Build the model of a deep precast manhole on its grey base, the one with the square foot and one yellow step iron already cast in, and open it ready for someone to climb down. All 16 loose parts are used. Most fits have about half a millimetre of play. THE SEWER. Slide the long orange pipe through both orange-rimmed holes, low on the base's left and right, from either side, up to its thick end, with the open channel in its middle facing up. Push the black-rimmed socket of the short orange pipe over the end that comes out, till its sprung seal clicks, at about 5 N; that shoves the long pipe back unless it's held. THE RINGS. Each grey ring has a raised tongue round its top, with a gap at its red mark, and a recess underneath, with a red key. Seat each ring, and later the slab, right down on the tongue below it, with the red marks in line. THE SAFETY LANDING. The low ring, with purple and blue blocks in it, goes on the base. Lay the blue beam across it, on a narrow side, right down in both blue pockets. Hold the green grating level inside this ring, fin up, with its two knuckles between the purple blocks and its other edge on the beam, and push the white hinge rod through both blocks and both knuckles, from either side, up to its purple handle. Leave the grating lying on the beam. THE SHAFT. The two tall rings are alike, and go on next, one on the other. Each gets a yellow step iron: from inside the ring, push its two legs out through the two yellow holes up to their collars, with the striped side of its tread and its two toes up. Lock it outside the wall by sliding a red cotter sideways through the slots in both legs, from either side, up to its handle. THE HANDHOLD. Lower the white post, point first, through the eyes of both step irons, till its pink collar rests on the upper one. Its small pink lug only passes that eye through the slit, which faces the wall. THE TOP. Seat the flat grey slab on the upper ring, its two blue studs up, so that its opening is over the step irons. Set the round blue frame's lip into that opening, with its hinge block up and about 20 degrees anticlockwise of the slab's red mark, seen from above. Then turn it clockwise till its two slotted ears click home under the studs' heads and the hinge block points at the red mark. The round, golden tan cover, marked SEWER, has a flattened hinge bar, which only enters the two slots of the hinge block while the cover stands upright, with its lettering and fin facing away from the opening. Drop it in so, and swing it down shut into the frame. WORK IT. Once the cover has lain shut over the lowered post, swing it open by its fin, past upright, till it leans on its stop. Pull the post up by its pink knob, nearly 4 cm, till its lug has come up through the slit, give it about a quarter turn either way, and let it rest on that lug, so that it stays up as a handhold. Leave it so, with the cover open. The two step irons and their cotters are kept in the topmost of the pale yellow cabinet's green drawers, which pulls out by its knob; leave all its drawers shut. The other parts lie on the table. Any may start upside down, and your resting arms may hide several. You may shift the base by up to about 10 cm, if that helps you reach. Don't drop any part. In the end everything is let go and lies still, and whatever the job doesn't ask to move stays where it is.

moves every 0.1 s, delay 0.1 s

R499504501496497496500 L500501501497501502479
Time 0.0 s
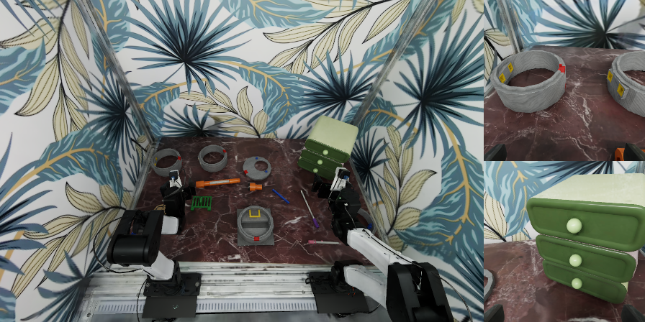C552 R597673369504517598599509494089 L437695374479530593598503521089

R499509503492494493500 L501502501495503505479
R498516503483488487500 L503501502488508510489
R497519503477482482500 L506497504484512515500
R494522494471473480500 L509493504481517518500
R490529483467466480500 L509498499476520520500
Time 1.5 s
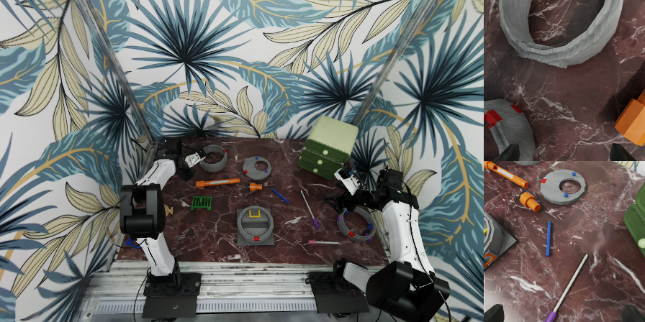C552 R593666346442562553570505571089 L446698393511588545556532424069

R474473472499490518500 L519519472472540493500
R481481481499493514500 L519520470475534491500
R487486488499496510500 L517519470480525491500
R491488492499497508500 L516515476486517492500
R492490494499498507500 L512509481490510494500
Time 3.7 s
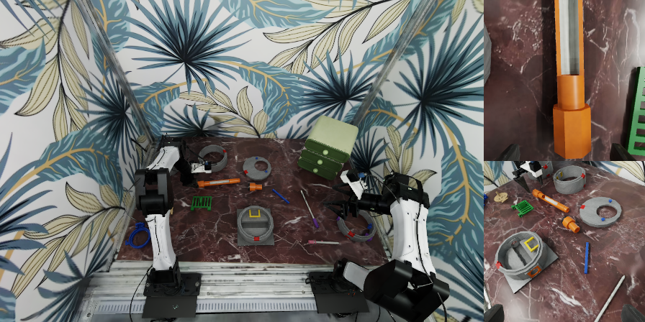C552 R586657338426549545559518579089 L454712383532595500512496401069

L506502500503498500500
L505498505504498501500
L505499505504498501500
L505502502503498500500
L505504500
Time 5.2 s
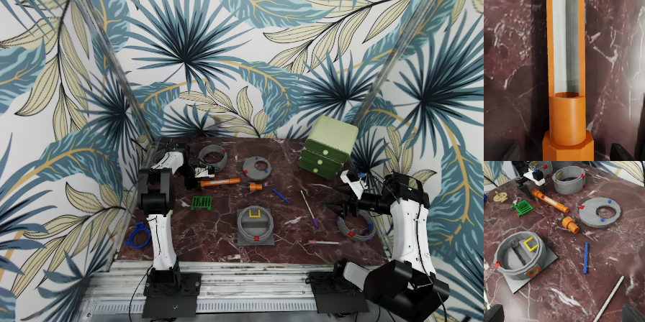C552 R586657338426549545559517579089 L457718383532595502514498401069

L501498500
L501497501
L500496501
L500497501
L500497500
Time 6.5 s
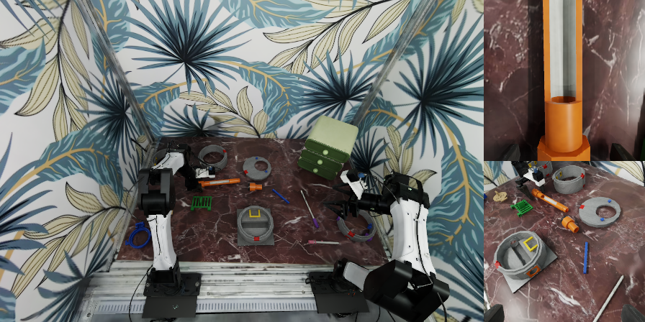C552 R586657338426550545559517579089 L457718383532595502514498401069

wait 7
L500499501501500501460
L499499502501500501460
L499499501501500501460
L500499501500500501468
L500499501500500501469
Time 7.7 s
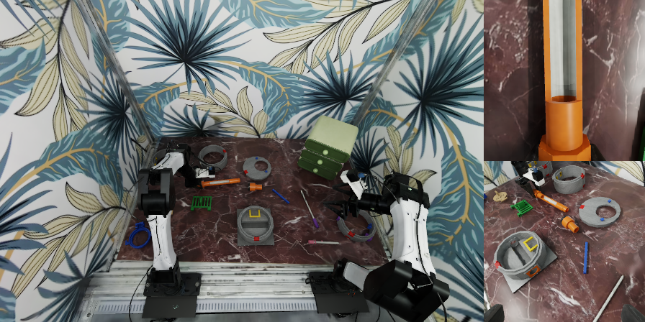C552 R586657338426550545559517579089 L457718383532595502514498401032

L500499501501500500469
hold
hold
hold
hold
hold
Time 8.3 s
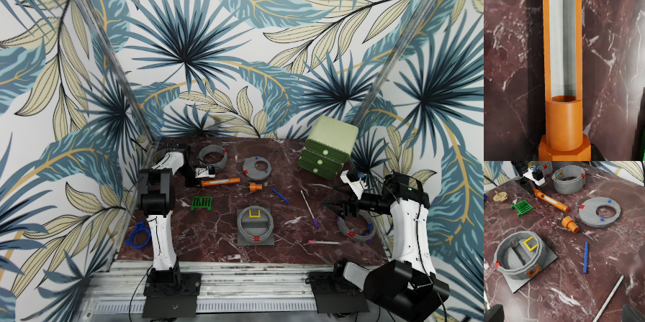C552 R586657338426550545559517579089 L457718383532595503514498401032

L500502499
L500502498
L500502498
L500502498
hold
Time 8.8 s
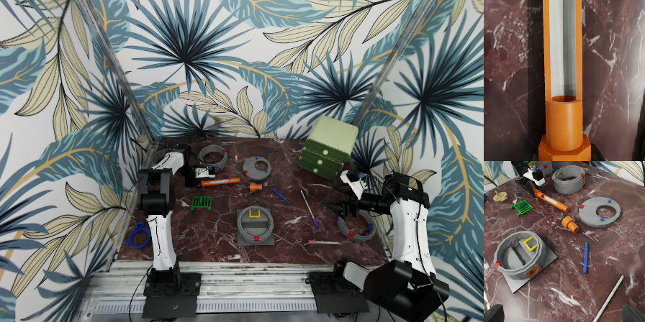C552 R586657338426550545559517579089 L457718383532595503514499401032

hold
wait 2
R499504510500497499470 L498492500500501501490
R498508519500494497470 L496484499501503501490
R494518537500489495484 L486467495505509504490
R489523551502485493500 L477451493509516507490
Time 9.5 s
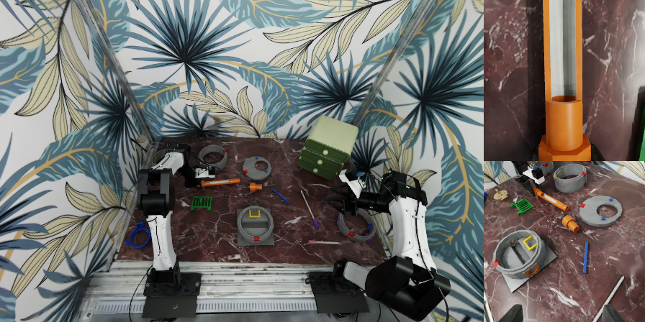C552 R585660340425551542557518580060 L457717382532595502513498401032

R480531563505482491500 L466442483513523511490
R473537569508481490500 L457443474514528513490
R464541567509482490500 L461464454508524511490
R460542564510483491500 L471488437500518507490
R453544557511485491500 L488516423492507501490
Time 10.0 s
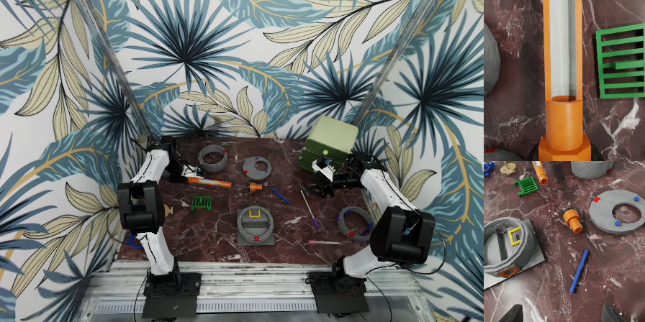C552 R573676361420557520535516592059 L446695373523596514489517402032

R448546554512485492500 L499529419489499495490
R444548546511486494500 L507535422489492492490
R443547542511487495500 L511534429491488490490
R446544534510490496500 L515532446494488491490
R447541528510491497500 L517531459495488491490
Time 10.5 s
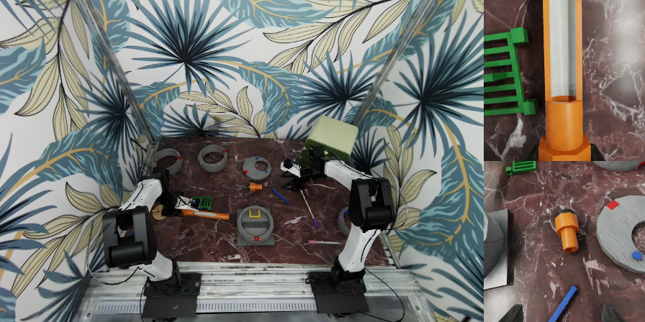C552 R551697375422563506514508599059 L446707338528596500492502400032

R459529522509495498500 L515525479497491493490
R469520519508497499500 L512519491498494495490
R482509516506500500500 L508510501500496496490
R488503514505500500500 L506506503500497497490
R491502511503500500500 L506504502499498497490
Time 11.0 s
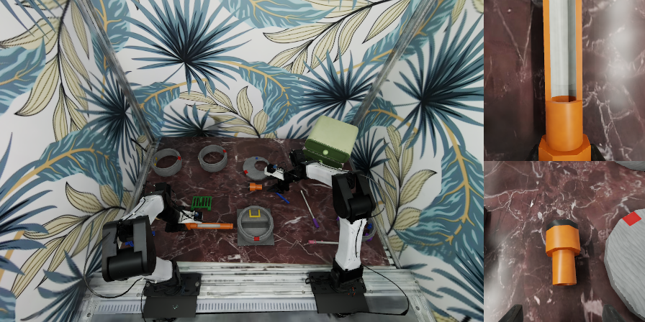C552 R539708379423564504507502600059 L450715329532595500500500400032

R492502508 L505503500498499497490
R493503506 L505502498498499497490
R493503505 L505502497497499497490
R493503505 L505502497497499497490
R493503505 L504502497497499497490
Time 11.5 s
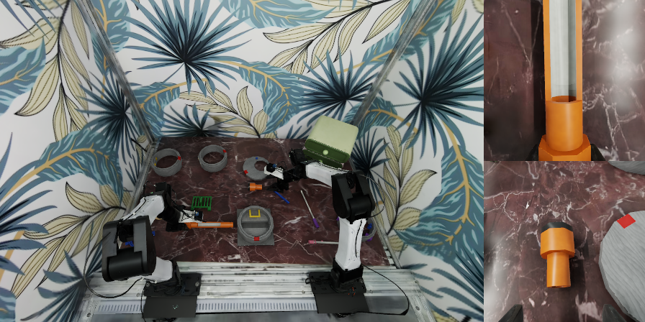C552 R539707380424564505507501600059 L450715330532595501501501400032

R494503504 L503503497497500498490
R497501503 L502503497
R499500503 L501502497
R500499502
hold
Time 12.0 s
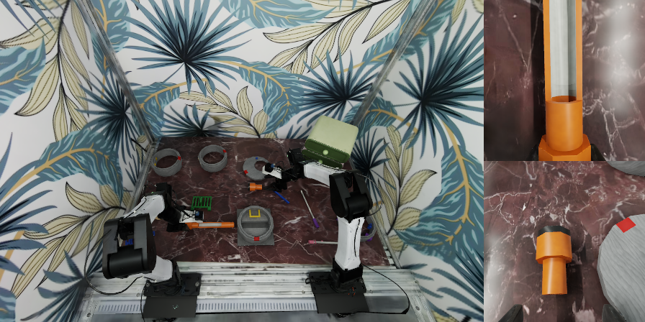C552 R537708381424564505507500600059 L451715329534594500501499400032

hold
hold
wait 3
L502501501
L504502501501500499490
L506502501
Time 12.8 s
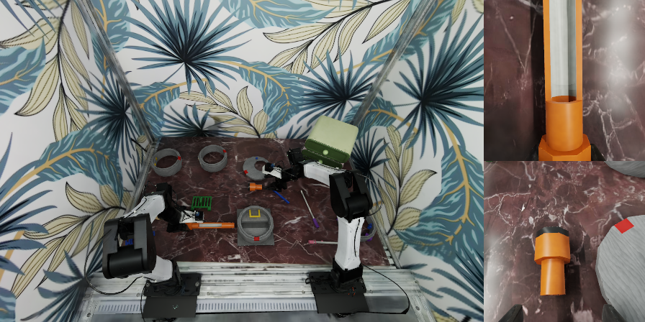C552 R537708381423564505507500600059 L451715329534594499501498400032

L507502502
L508501502
L506501503
L503501503
L501501503
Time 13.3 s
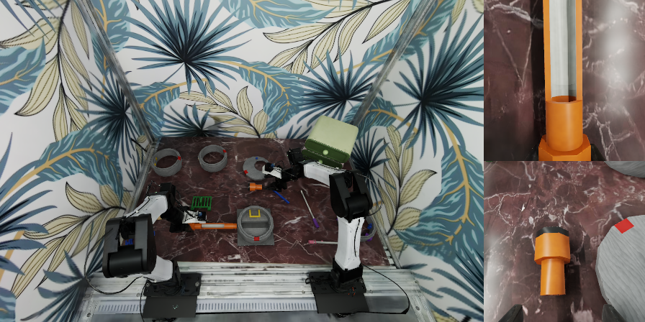C552 R537708381423564505507500600059 L454716329535594498500497400032

L500500502
L500500502
L500500502
L500499503
L500499502
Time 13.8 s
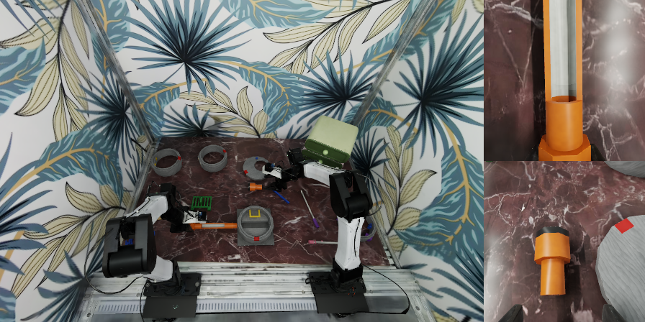C552 R537708381423564505507500600059 L454716329535594498501498400032

L500499502
L500499501
hold
hold
hold
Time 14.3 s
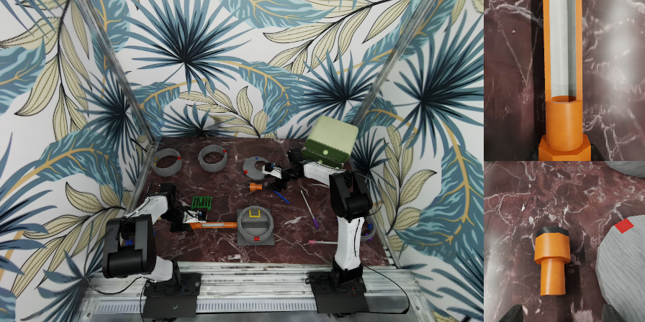C552 R537708381423564505507500600059 L454716329535594500501499400032

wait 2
L502500499
L505500499
L506500500
L507500500
L508500500
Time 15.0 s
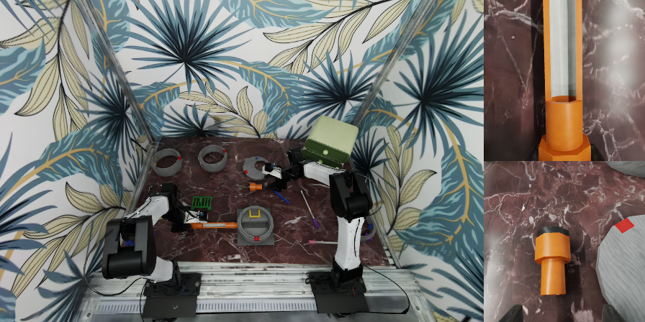C552 R537708381423564505507500600059 L456716329535594500501499400032

L508500500
L509500499
L509500499
L509500499
L508500499
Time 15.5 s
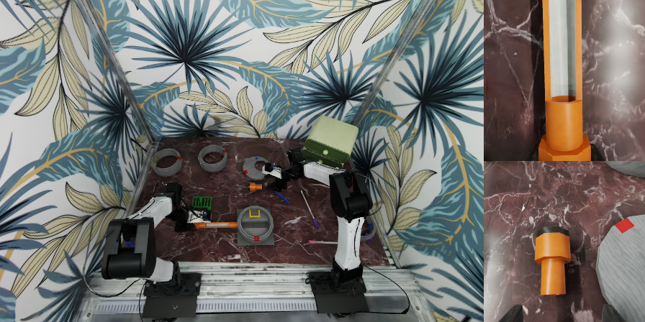C552 R537708381423564505507500600059 L459716330535594500501500400032

L508500499
L509500500
L509500500
L509501500
L508501500
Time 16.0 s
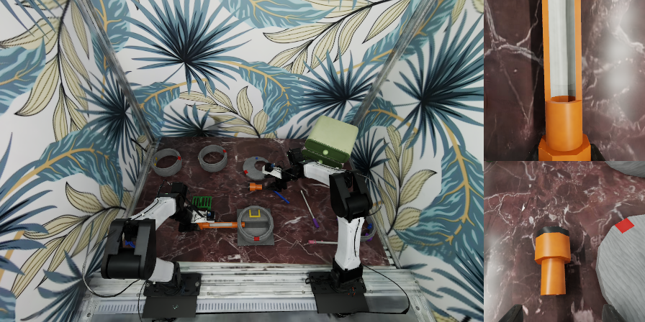C552 R537708381423564505507500600059 L463716330535594500501499400032

L508500500
L508500500
L509500500
L509500501
L508500501
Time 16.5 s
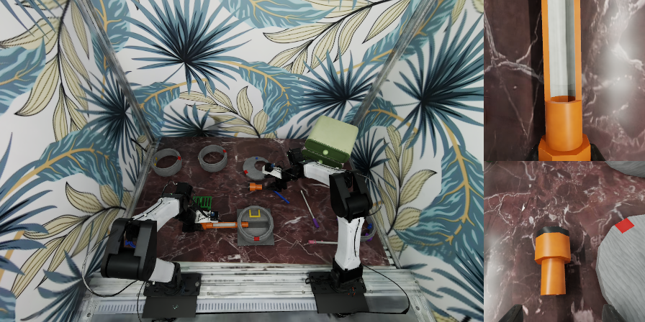C552 R537708381423564505507500600059 L467716330535594499501499400032

L508500501
L508500501
L509500502
L508500502
L508500502
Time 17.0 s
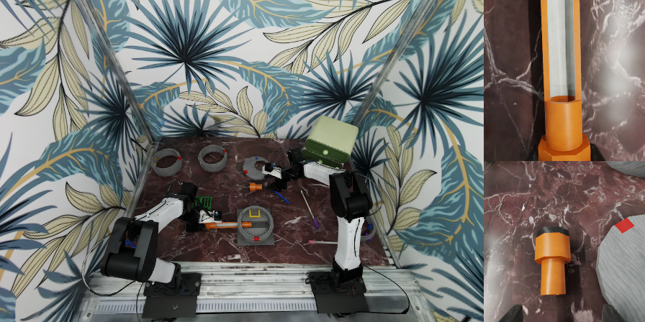C552 R537708381423564505507500600059 L470716329535593499501499400032

L508500502
L509500502
L509500502
L509501503
L508501503
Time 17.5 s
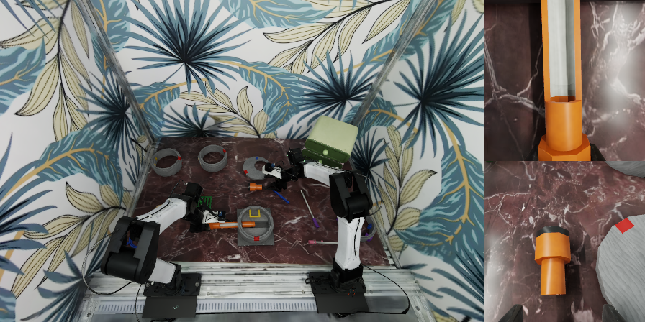C552 R537708381423564505507500600059 L474716329536593500502499400032

L508501503
L508501503
L509501503
L509501503
L510501503
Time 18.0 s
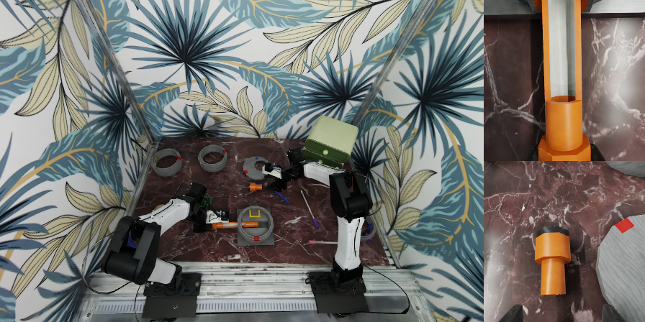C552 R537708381423564505507500600059 L477716329536593501503500400032

L510501503
L510501503
L510501503
L510501503
L510501503
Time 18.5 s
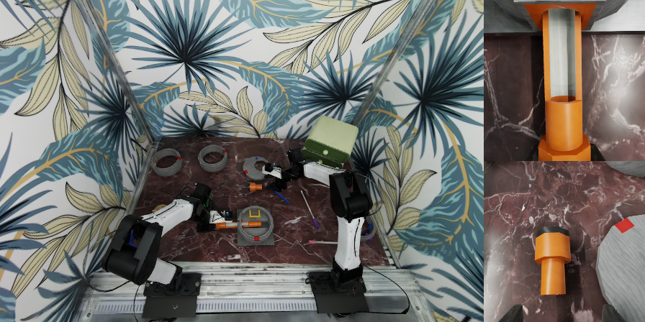C552 R537708381423564505507500600059 L481715330536593501503500400032

L510501503
L511501503
L511501503
L511501503
L510501503
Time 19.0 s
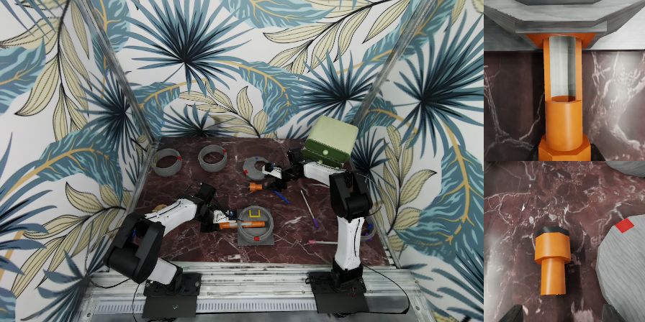C552 R537708381423564505507500600059 L484715330536593501503500400032

L511501503
L511502503
L512502503
L511501503
L511501503
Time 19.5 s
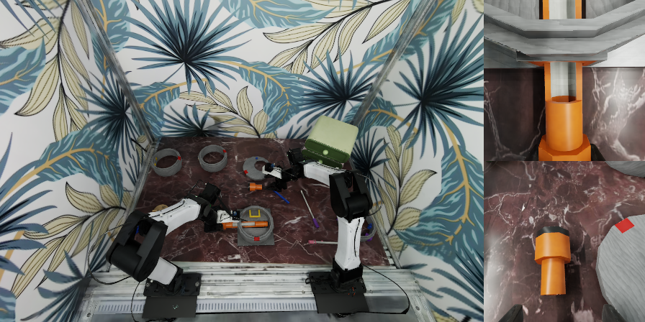C552 R537708381423564505507500600059 L488715330536593501503500400032

L511501503
L512501503
L513502503
L513501503
L513501503
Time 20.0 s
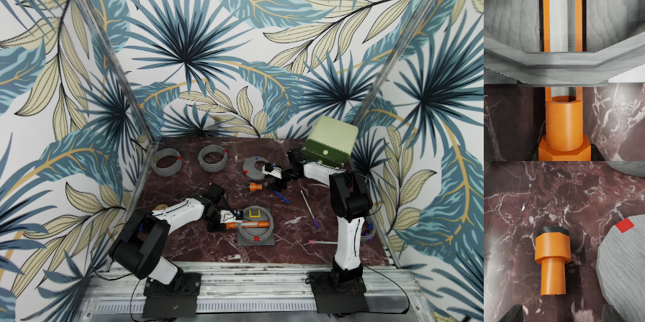C552 R537708381423564505507500600059 L491716330535594501503500400032

L514501502
L514501503
L514501503
L514501503
L514501503
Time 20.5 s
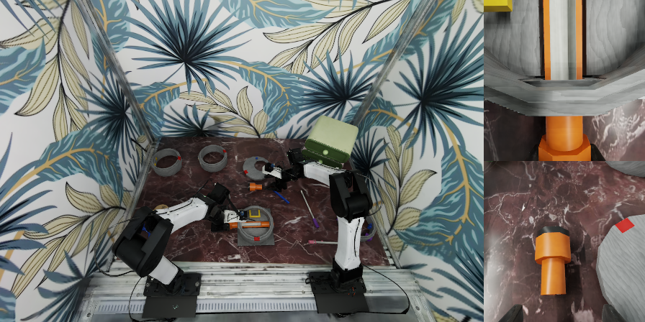C552 R537708381424564505507500600059 L494715330535594501503500400032

L514502502
L514502502
L514501502
L513501502
L511502502
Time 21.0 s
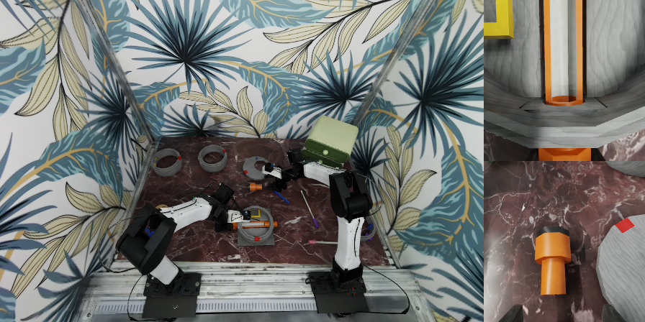C552 R537708381424564505507500600059 L498715330534594500503499400032

L508502502
L506502503
L506501502
L506502502
L505501502
L504501502
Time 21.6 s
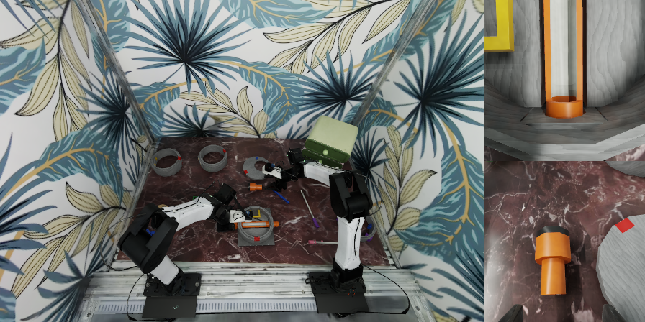C552 R537708381424564505507500600059 L500716330534594500503499400032

L502501502
L501501502
L501501502
L500500500500500500490
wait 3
R495504498500499501500
R489509495500498501500
R485512494500496501500
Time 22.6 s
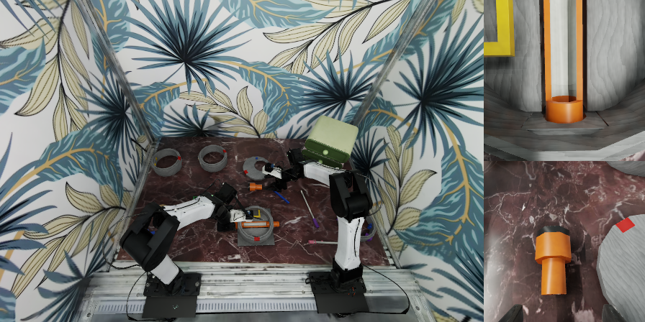C552 R537708381424564505507500600059 L500715330534594499503498400032

R481513493499496501500
R485508496500497501500
R486505499
R487503501
R487505501
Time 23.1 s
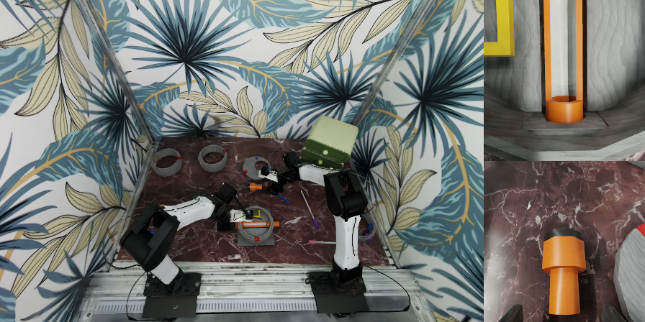C552 R533713379423564502504501600059 L500715330534594499503498400032

R487507500
R488507500
R489506501
R490505501
R490505501
